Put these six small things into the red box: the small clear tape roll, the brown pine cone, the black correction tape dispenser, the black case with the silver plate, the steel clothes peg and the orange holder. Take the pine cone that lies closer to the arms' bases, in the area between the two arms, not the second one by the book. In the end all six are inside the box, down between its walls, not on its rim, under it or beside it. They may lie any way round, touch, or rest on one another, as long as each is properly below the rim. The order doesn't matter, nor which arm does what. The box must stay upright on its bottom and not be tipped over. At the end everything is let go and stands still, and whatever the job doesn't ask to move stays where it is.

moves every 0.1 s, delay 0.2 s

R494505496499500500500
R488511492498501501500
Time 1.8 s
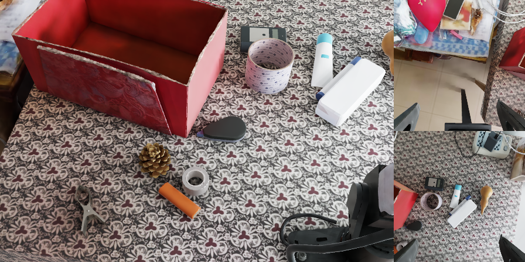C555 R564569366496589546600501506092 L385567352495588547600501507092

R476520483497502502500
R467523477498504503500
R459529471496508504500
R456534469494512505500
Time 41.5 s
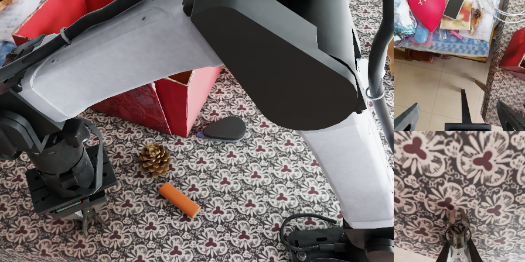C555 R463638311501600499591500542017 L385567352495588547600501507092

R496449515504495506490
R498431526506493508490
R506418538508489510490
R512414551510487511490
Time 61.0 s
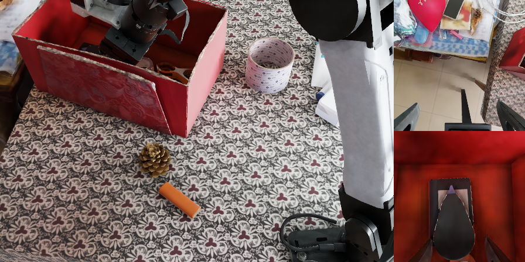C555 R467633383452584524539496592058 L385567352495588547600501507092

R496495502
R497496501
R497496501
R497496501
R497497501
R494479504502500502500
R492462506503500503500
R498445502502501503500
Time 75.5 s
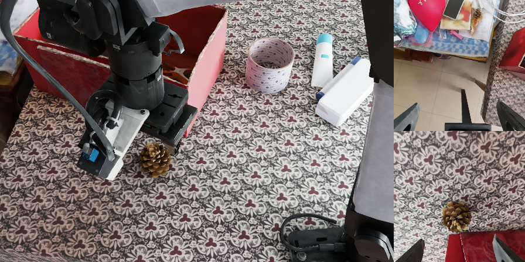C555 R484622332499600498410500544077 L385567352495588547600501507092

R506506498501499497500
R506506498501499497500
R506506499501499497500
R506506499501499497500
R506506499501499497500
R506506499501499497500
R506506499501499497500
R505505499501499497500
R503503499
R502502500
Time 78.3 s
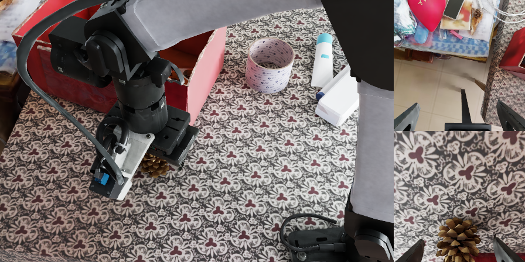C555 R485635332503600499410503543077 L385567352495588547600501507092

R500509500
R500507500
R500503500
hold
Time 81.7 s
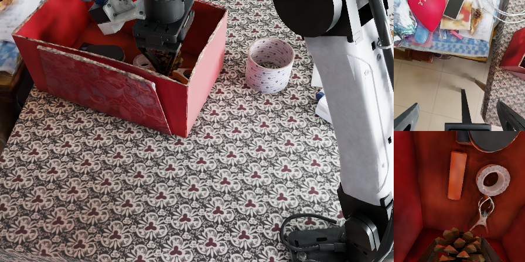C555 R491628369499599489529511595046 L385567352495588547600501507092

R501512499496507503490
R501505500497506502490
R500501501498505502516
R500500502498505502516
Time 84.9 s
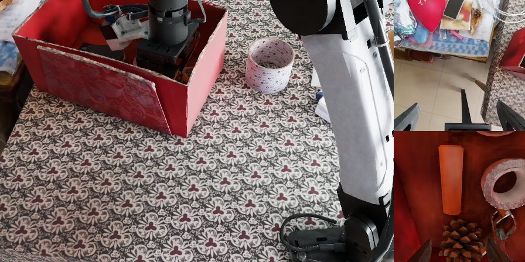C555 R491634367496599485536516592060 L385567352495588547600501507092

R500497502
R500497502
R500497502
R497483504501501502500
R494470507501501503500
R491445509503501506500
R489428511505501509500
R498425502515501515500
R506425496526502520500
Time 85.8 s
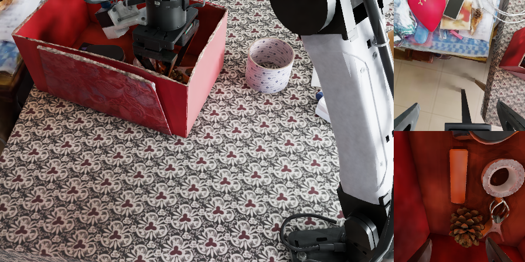C555 R490622367496598482536518591060 L385567352495588547600501507092

R516429487531502521500
R520438485530503519500
R519460487521503511500
R516476490513503505500
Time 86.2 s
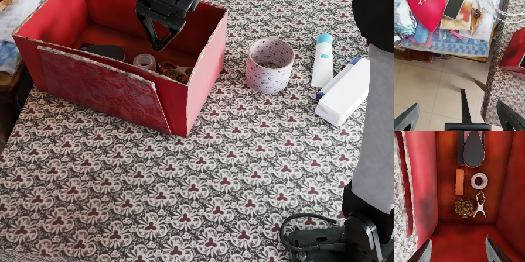C555 R492600365470595512536499593060 L385567352495588547600501507092

R510489497507502501500
R506495500505502499500
R504496502504501499500
R504495502504501499500
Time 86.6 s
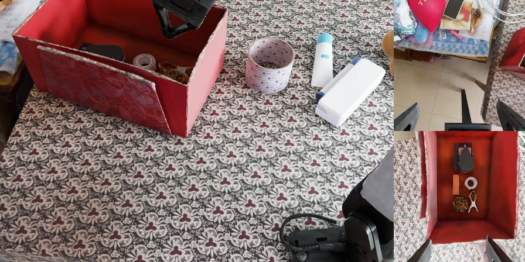C555 R496595362466592520537493592060 L385567352495588547600501507092

R503494502504501500500
R503494502504501500500
R503494502504501500500
R503494501504501500500
R503494502504501500500
R503495501503500500500
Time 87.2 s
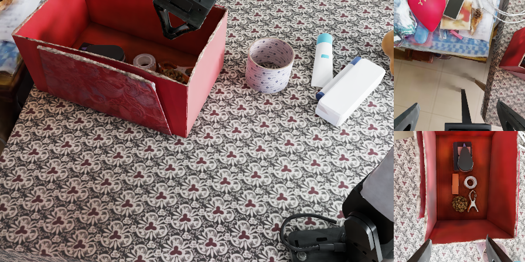C555 R496595362466592521538493592060 L385567352495588547600501507092

R502496501
R502496501
R502496500
R502496501
R502496501
R501497501
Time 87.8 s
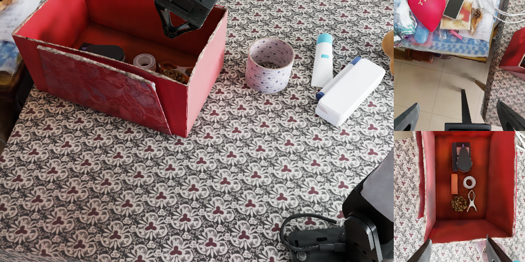C555 R496595362466591522538492592060 L385567352495588547600501507092

R501497501
R501497501
R502497501
R502497501
R501497501
R501498500
R501498501
R501498501
R501498500
R501498500
R501498501
R501498501
R501498500
R501498500
R501498500
R501498500
R501498500
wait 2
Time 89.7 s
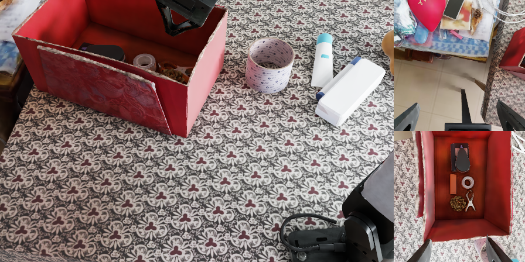C555 R497594363466591523538491592060 L385567352495588547600501507092

done
